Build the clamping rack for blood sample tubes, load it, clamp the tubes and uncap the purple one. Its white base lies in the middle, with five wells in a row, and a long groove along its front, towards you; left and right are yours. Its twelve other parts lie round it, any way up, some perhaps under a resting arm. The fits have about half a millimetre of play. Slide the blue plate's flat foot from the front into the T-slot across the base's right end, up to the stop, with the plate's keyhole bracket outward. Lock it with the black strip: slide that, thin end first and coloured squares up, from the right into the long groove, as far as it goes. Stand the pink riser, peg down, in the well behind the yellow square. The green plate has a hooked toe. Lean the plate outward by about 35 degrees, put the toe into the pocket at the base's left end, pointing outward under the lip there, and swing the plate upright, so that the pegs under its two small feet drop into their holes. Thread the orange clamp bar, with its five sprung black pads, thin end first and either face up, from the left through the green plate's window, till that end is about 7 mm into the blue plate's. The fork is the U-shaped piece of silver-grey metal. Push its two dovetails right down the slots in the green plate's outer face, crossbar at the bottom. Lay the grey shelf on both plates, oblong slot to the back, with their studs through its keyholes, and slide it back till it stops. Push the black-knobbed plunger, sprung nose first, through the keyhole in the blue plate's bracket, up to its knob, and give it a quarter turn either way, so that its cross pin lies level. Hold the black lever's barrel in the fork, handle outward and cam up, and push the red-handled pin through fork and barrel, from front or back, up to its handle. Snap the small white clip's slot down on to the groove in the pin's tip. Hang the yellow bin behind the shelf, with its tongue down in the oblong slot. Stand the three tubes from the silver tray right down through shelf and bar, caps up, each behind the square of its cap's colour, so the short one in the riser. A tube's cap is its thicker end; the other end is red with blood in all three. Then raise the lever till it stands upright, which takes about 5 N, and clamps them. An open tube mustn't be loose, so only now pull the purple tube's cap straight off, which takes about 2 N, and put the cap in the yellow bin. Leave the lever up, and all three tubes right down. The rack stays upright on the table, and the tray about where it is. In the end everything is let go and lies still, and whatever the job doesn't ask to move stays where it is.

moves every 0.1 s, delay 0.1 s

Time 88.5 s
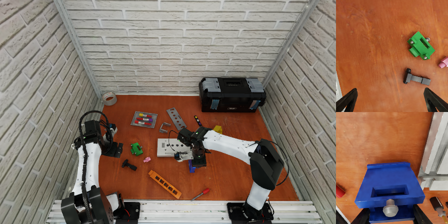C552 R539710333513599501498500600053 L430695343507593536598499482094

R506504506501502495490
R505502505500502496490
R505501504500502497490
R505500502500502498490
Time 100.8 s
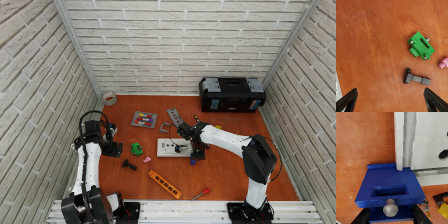C552 R540711344518598506504493600053 L430695343507593536598499482094

R499499503
R499499503
R499499503
R499499503
R499499503
R499499502
R499499502
R499499502
R499499502
R499499502
R499499502
R499499502
R499499502
R499499502
R499499502
R499499502
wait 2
R499499503501500500509
R500499505
R500499508502499500500
R500499509
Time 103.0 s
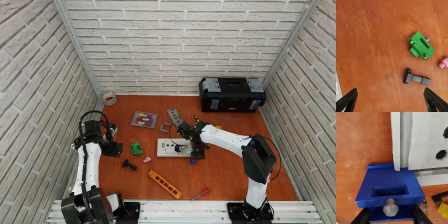C552 R540711344518598507505493600053 L430695343507593536598499482094

R500499509
R500499510
R500499511
R500499512
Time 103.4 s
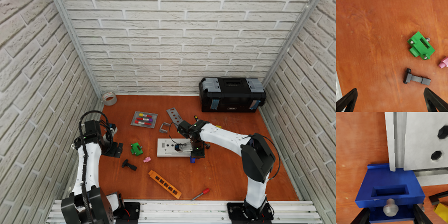C552 R540711346518598506504493600053 L430695343507593536598499482094

R500499512
R500499513
R500499513
R501499514
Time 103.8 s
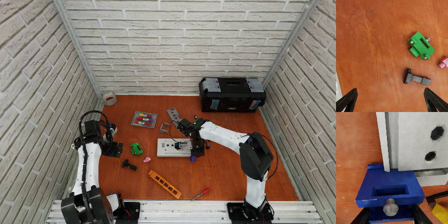C552 R540711348518598506503494600053 L430695343507593536598499482094

R501499514
R500499513
R500499513
R500499514
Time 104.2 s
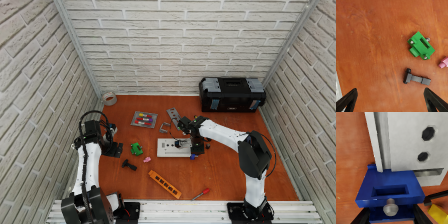C552 R540711351518598506502494600053 L430695343507593536598499482094

R500499514
R500499514503501501500
R500499514503501501500
R500499514
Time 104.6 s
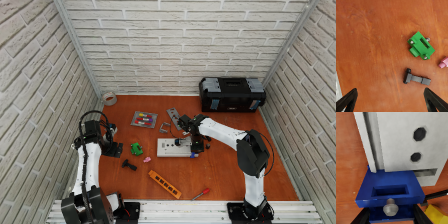C552 R540711354518598506502494600053 L430695343507593536598499482094

R500499515
R500499515
R500499514
R500498514
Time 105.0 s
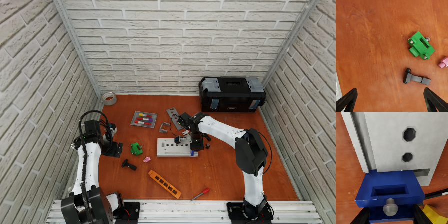C552 R540711357518598506502494600053 L430695343507593536598499482094

R500498514
R500500500500500500500
R500500500
hold
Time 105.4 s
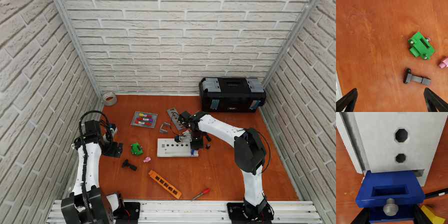C552 R540711359518598506502494600053 L430695343507593536598499482094

hold
R500500500
R500500501
R500500503
R500500506501500501500
R500499508
R500499510
R500499511502500501500
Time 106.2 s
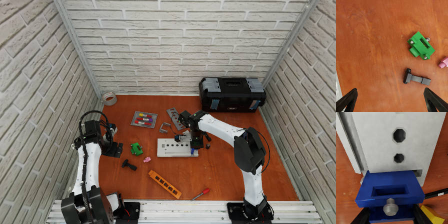C552 R540711359518598506502494600053 L430695343507593536598499482094

R500499511
R500499511503500501500
R500498512503500501500
R500498512503500501500
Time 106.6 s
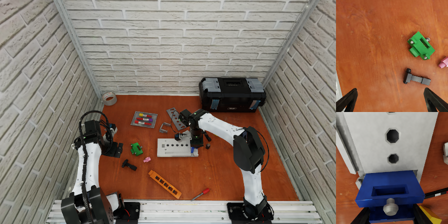C552 R540711361517598506502493600053 L430695343507593536598499482094

R500498512503500501500
R500498510503500501500
R500498509503500501500
R500498508503501501500
